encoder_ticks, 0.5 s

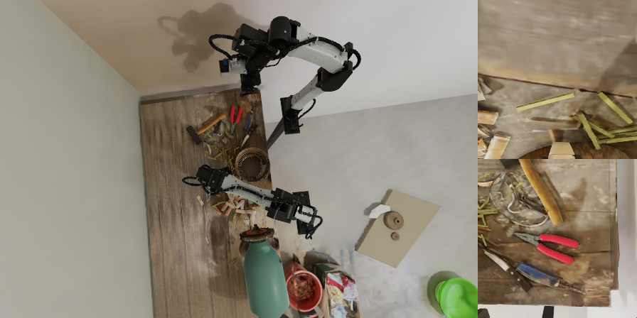R joints -12 78 97 -85 -6 -12, 272 -299 303, 43 1 -90, 3 -100 0, 94. L joints -27 128 105 -71 9 -40, 362 52 52, -13 -11 -99, 24 -97 7, 14. Camera 313 93 960, -1 -14 -99, -100 9 0
1915,2930,3155,1082,1984,1914,94,1745,3504,3247,1240,2146,1595,14

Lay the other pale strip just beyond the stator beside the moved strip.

1915,2930,3155,1082,1984,1914,94,1764,3473,3266,1245,2146,1597,9
